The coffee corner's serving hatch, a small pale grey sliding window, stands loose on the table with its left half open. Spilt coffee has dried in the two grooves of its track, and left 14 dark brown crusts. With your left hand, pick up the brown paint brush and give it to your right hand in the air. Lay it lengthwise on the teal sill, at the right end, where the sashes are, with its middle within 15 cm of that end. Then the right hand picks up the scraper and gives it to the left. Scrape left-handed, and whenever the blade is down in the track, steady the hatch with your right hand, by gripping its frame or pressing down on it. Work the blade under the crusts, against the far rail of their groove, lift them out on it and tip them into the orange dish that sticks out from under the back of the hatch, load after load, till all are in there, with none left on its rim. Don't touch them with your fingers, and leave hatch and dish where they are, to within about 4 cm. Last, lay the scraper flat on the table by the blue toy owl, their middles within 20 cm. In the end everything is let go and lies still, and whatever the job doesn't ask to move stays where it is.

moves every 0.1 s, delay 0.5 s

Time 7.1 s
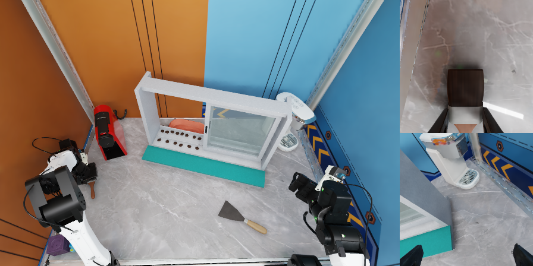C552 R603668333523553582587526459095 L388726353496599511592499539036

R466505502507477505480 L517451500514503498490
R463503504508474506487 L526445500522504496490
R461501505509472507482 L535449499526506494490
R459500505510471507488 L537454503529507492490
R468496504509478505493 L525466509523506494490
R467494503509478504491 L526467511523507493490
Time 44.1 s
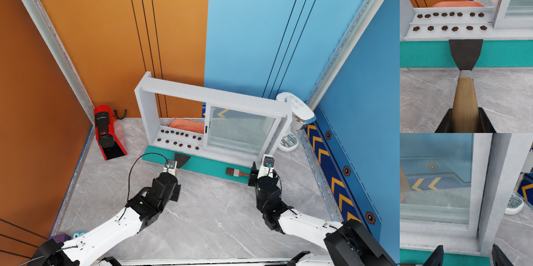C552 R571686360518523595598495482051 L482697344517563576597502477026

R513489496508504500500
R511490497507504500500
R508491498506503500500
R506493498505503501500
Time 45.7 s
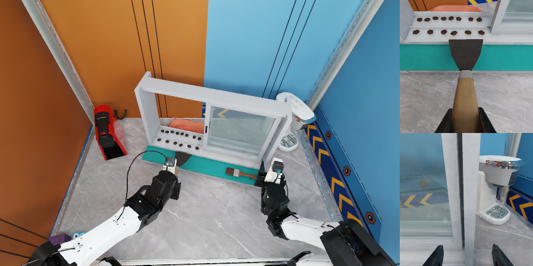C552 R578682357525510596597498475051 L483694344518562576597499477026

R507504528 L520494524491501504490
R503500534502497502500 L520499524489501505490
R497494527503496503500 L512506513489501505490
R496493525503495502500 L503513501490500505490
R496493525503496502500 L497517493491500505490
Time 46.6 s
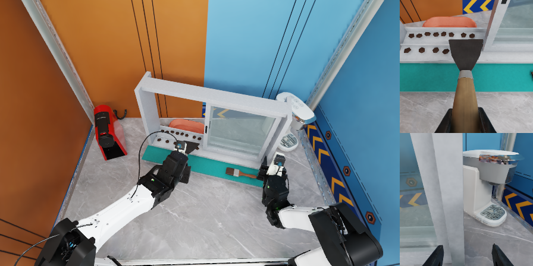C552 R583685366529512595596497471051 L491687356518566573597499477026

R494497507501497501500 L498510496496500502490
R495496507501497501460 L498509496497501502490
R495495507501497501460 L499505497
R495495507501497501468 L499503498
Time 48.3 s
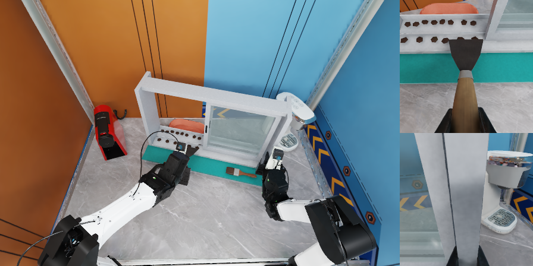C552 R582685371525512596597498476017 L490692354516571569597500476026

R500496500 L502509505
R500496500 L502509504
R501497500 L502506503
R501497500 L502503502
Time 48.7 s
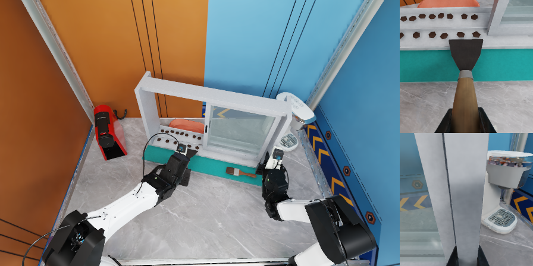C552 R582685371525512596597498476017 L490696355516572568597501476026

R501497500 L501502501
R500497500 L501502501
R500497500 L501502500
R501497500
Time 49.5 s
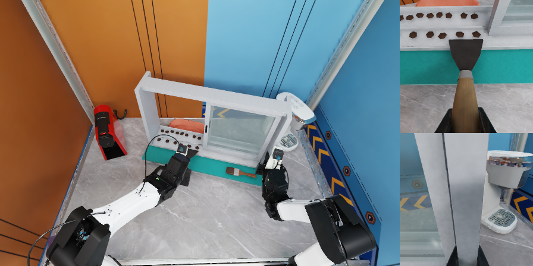C552 R582685371525512596597498475017 L491698356516571569597501476026

R500497500
R501497500
R501497500
R501497500
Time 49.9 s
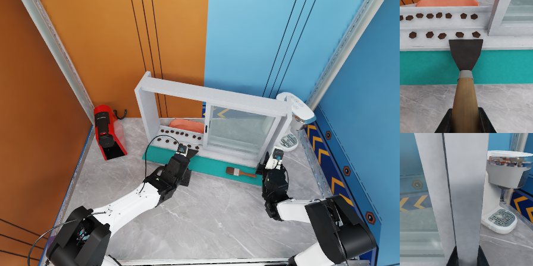C552 R582685371525512596597498475017 L491698356516570569597500476026

R500497500
R501497500 L500503501
R501497500 L500505503501500499490
R501497500 L500512503
R500497500 L499517503501499500490
R500498500 L499514504
R500498500 L498513503
R500497500 L498511504502499500490
R501498500 L498510505504499499490
R501498500 L498511507505499499490
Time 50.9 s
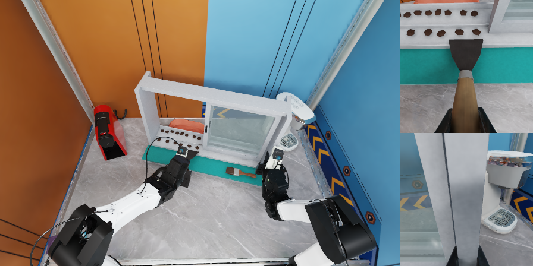C552 R582685371525512596597498475017 L491702357517570569597500476026

R500498500 L498510508505499499490
R500498500 L499509510506499499490
R500498500 L499509510506499499490
R501498500 L499508511507499499490
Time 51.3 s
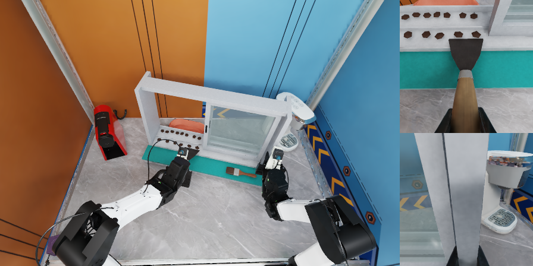C552 R582685371525512596597498475017 L492704359518567573597500476026

R500498500 L498507512507499499490
R500498500 L497508510506499499490
R500498500 L496509509504499500490
R501498500 L496506505503499500490
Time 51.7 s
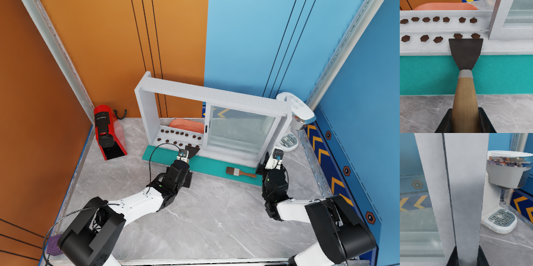C552 R582685371525512596597498475017 L493706361519561577597500476026

R501498500 L495503503
L494500499502498500490
R499498500 L493496495503498500490
R499498500 L493490494504498500490
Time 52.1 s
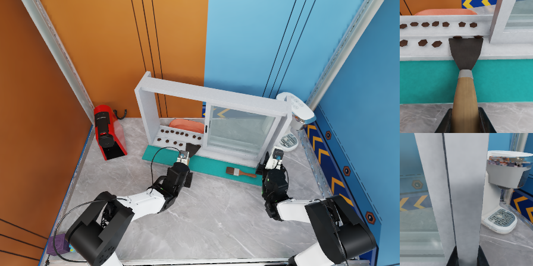C552 R582685371525512596597498475017 L493709363520556580597500476026

L494482494505498500490
L495474495506499499490
L498468497507499498490
L499470508507500498490
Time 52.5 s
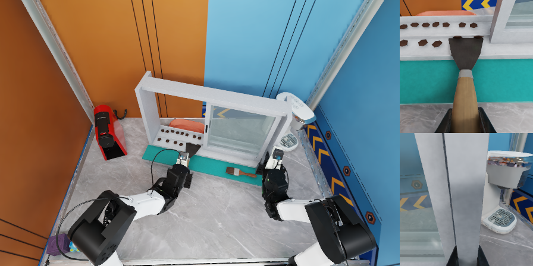C552 R582685371525512596597498475017 L493710363520555581597500476026

L500475518506501498490
L498483532504501499490
L498484544504500498490
L500489536503501498490
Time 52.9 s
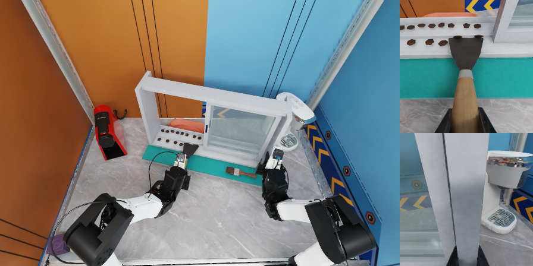C552 R582685371525512596597498475017 L490707362519552583597501477026

L500493532
L500493533502502499490
L499494537500501499490
L498496535498500500490
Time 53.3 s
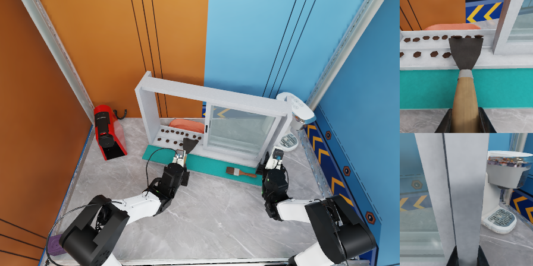C552 R582685371525512596597498475017 L489703369519549585597502477026

L499498523493501501490
L501500514489501502490
L502496507486501503490
L501493504484501504490
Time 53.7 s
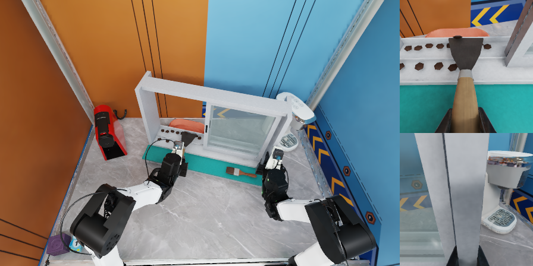C552 R582685371525512596597498475017 L487704378518549585597502478026

L500489502482500504490
L497489500480500505490
L497489500481499504490
L497491500482499504490
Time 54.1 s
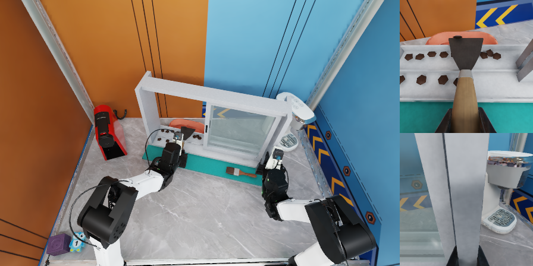C552 R582685371525512596597498475017 L487703385517555582597502478026

L496497497486499503490
L495501496489499502490
L493495491494499500490
L493485491498499499490
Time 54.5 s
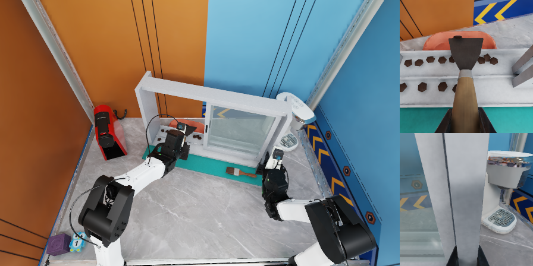C552 R582685371525512596597498475017 L488697387516564575597503476026

L488480482501499497490
L482478470503499497490
L482477471504498496490
L482477473505498496490
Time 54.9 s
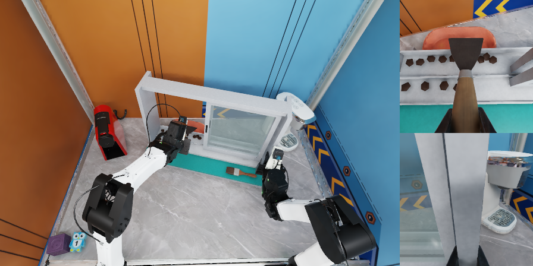C552 R582685371525512596597498475017 L488695387514573567597503476026

L483480474506499496490
L481486471505499496490
L479486468505499496490
L481483472506499496490
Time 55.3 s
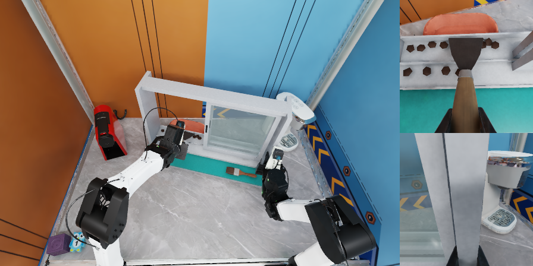C552 R582685371525512596597498475017 L485696380514575565597503475026

L483483475507499496490
L489489486507499496490
L494497494506500496490
L497502502505500497490
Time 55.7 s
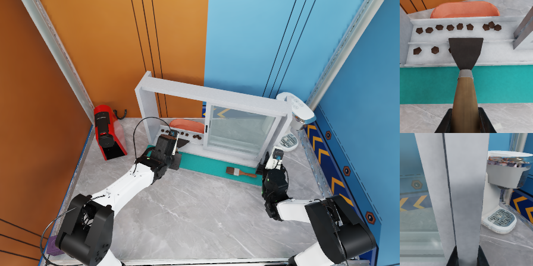C552 R582685371525512596597498475017 L478695367514574565597503476026

L499502505504500497490
L501498508504500497490
L502499508504500498490
L501502506
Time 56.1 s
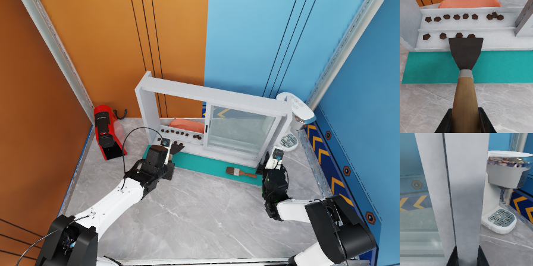C552 R582685371525512596597498475017 L474696360514572568597502477026

L500505503
L499505503500500499490
L499504503
L499502503
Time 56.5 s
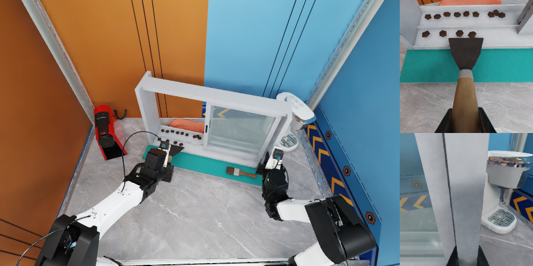C552 R582685371525512596597498475017 L474698360515570569597502477026

L500499502
L500498502
L500497502
L500497502
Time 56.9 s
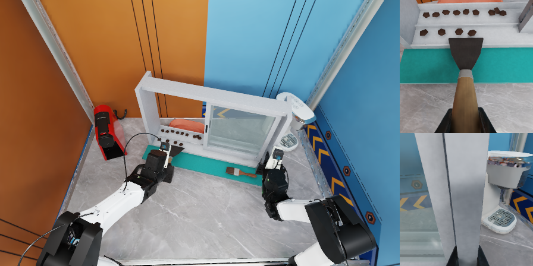C552 R582685371525512596597498475017 L474701360515571569597502477026

L500498502
L499498502
L499498502
hold
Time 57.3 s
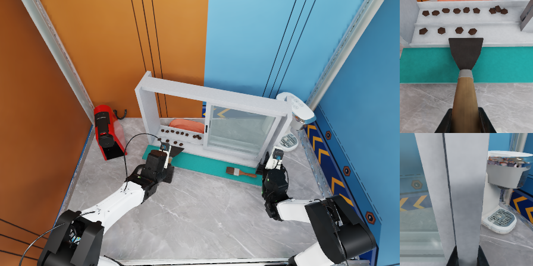C552 R582685371525512596597498475017 L474701361515571569597502477026

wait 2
L501501502
L501504503502501499490
L499511503
L497518501500501500490
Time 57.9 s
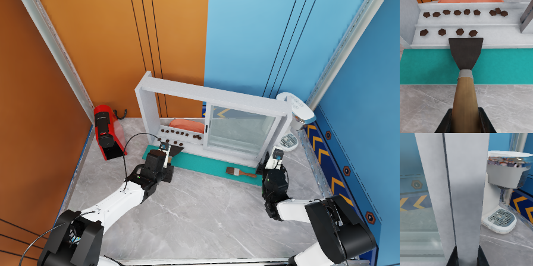C552 R582685371525512596597498475017 L474701361516570569597501477026

L499515503501501500490
L501510504502501499490
L501510504503501499490
L501509506504500499490
L502509507505500499490
L503509508505500499490
